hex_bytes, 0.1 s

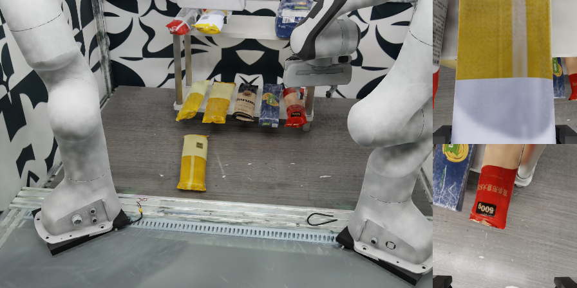R 298 615 1234, 0 100 -1, 99 0 12, 77. L -14 413 1334, 2 99 12, 98 0 -18, 73. Camera 826, 0 54 84, 100 0 0

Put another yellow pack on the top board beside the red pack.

8008008008008008000019007B784080080281B937
